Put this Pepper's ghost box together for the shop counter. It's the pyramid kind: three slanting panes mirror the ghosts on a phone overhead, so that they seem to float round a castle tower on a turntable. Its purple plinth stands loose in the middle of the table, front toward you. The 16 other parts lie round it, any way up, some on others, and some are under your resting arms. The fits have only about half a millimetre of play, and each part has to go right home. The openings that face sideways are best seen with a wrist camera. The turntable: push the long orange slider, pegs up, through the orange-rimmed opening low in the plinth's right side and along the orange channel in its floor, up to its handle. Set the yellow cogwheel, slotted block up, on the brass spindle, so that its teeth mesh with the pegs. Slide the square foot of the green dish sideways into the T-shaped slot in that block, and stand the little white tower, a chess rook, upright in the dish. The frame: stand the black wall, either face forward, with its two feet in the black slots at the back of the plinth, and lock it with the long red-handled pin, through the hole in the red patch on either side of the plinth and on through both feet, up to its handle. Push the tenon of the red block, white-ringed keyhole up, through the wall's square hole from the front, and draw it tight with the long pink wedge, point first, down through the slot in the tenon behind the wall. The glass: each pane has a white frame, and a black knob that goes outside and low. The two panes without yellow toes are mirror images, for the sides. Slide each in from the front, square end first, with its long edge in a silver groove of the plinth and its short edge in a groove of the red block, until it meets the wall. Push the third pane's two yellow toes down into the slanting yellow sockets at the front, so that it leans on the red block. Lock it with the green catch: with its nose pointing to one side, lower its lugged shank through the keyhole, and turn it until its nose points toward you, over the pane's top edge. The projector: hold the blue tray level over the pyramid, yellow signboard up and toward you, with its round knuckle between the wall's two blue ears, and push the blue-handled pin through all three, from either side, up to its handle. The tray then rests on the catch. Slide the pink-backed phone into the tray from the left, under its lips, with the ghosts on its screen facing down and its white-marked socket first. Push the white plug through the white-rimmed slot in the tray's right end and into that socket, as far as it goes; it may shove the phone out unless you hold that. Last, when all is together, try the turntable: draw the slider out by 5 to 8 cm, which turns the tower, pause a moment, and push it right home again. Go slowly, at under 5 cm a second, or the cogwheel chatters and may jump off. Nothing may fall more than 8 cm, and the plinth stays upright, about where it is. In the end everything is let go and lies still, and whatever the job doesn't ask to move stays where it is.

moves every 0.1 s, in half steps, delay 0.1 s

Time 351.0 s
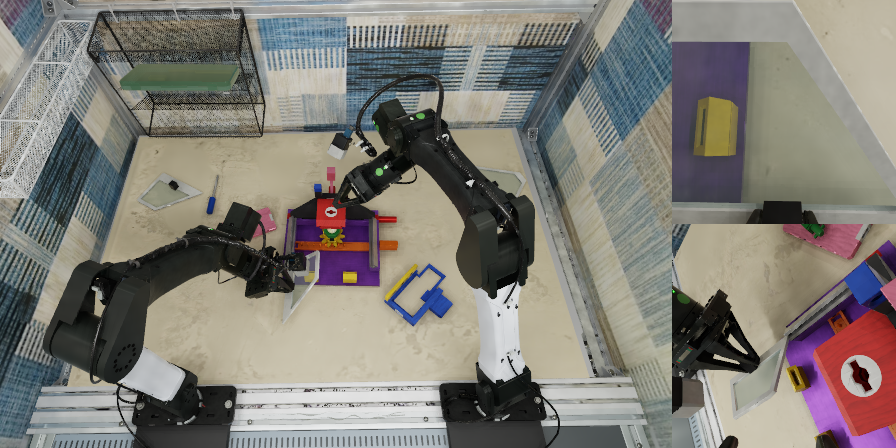C559 R498677371427566480540564565035 L472711338559580497499497400016

L504496520510502499490
L504498520510500499490
L504498520510500499490
L504498520510500499490
L504498520510500499490
L504498520510500499490
L504498520510500499490
L504498520510500499490
L504498520510500499490
L504498520510500499490
L504498520510500499490
L504498520510500499490
L504498520510500499490
L505496512510502499490
L506496506510502499490
L506496500510502499490
L506496494510502499490
L505496490510502499490
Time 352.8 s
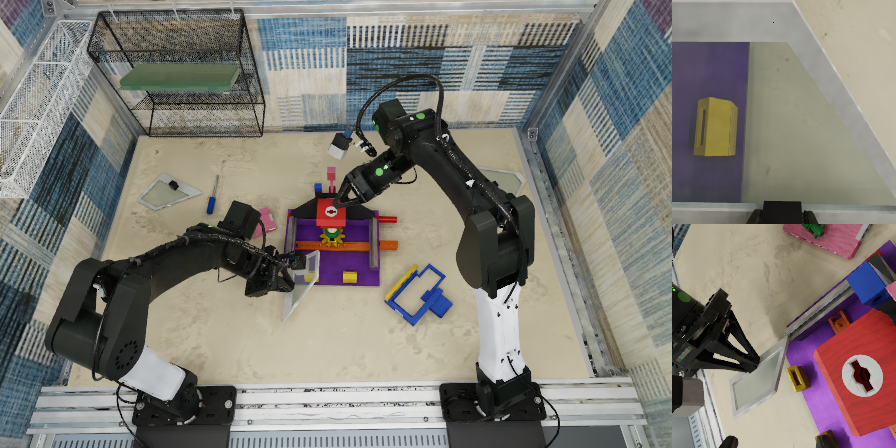C559 R498677371427566480540564565035 L472711338559580496498496400016

L503496486510502499490
L503494488508502501490
L505494488
L505492488
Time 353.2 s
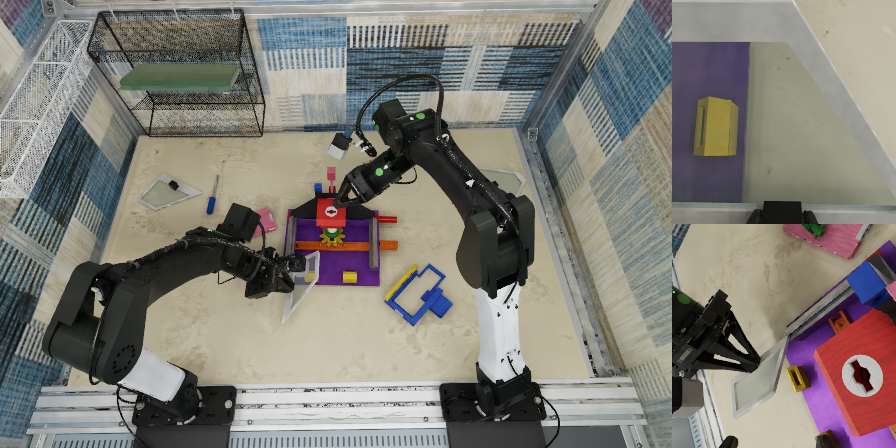C559 R498677371427566480540564565035 L472711338559580498498499400016

L505492488
L505492488
L505492488
L503492488
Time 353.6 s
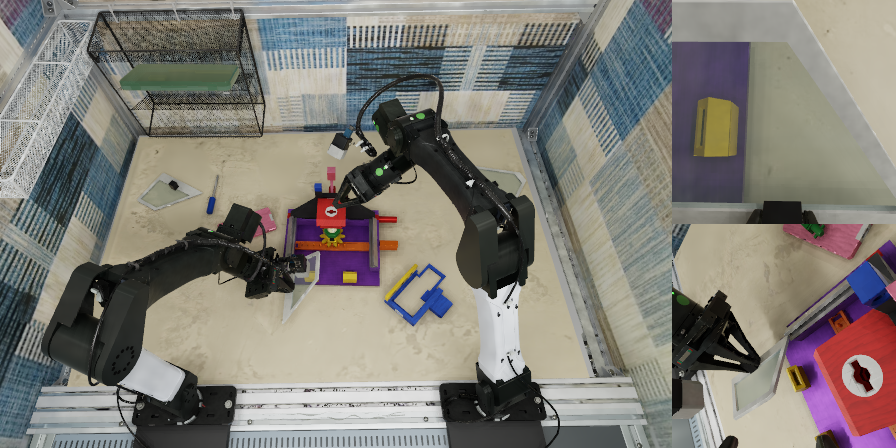C559 R498677371427566480540564565035 L472711338559581499498501400016

L499496488
L493504483492498501490
L493508483492498501490
L495506486492498501490
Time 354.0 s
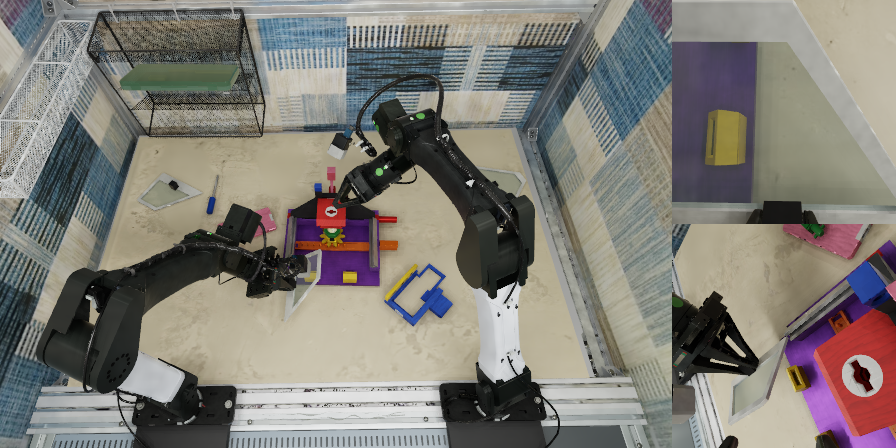C559 R498677371427566480540564565035 L473710339560580502497504400016

L497502490494500502490
L498498494
hold
hold
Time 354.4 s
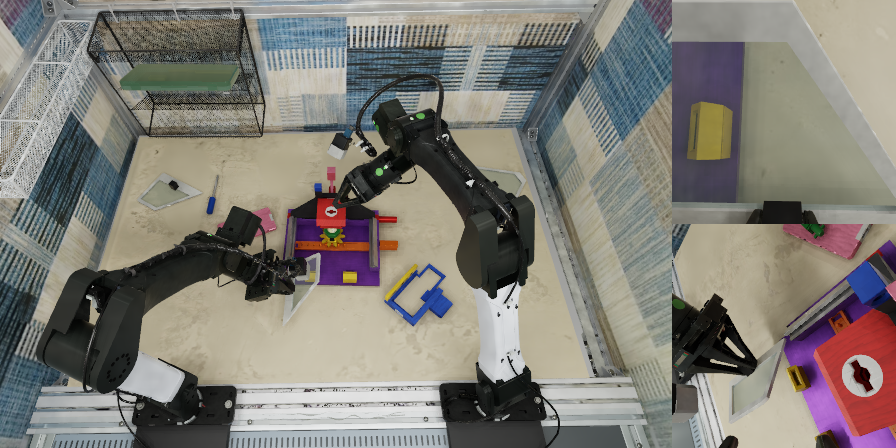C559 R498677371427566480540564565035 L472711337559581500498501400016

L502496502
L502496504
L502496504
L502496504
L502496504
L502496504
L502496504
L504494504
L506494504
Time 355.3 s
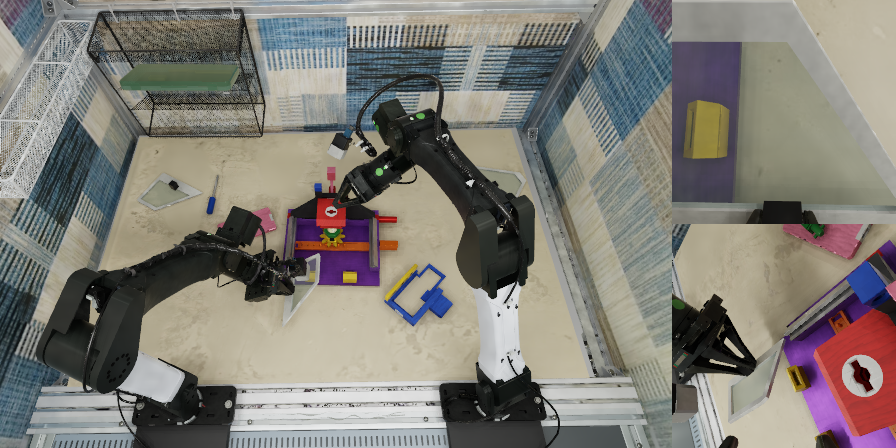C559 R498677371427566480540564565035 L472711337559581499498501400016

L506496502
L504498500
L502500500
L500500502
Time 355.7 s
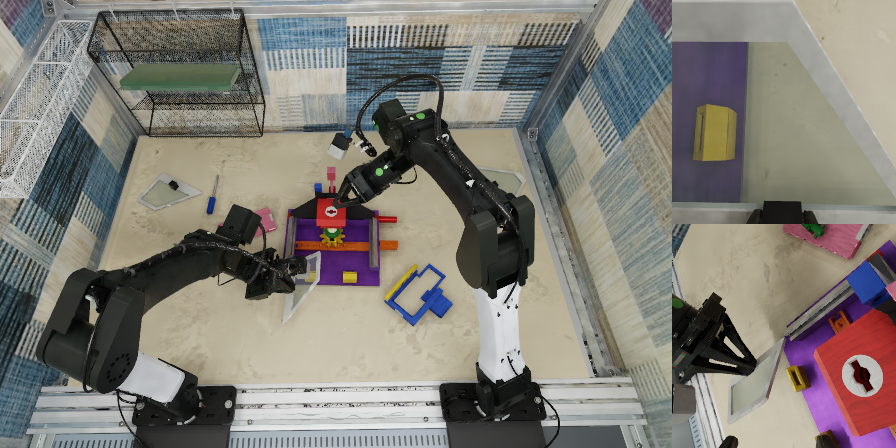C559 R498677371427566480540564565035 L473710337559580500498502400016

hold
L500502502
L500504502
L500506502
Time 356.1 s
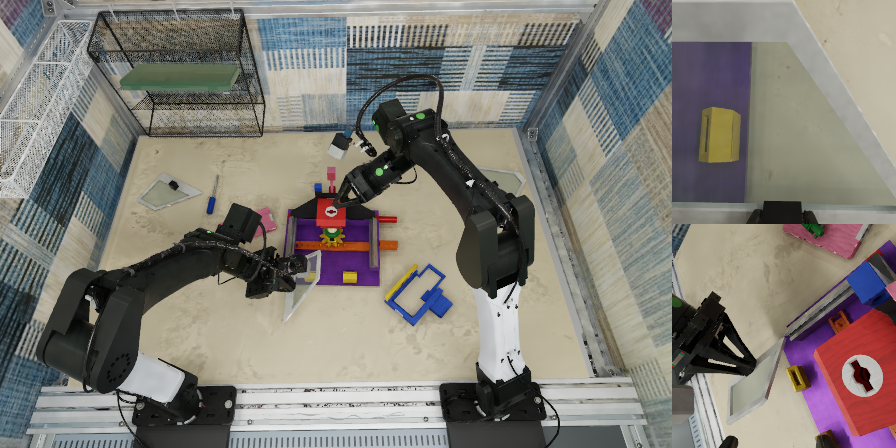C559 R498677371427566480540564565035 L473709338560580500498502400016

L502508502
L502510502
L500510502
L498510502
